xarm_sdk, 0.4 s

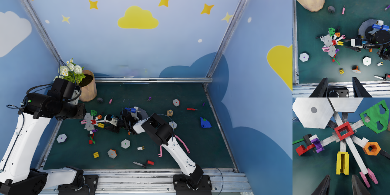R 330 213 35, 4 96 -28, 100 -4 1, 33. L 242 257 330, 45 0 -89, 1 -100 1, 41. Camera -122 -54 889, 63 0 -77, 0 -100 0
right.set_servo_cartesian([330.4, 213.0, 35.3, 178.2, -73.6, 89.7])
right.set_gripper_position(299)
left.set_servo_cartesian([241.8, 257.3, 330.3, 179.5, -26.7, 0.8])
left.set_gripper_position(369)

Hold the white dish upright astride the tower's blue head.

right.set_servo_cartesian([333.1, 230.7, 31.5, 180.0, -73.8, 86.5])
right.set_gripper_position(288)
left.set_servo_cartesian([241.6, 257.4, 330.2, 179.5, -26.7, 0.8])
left.set_gripper_position(362)
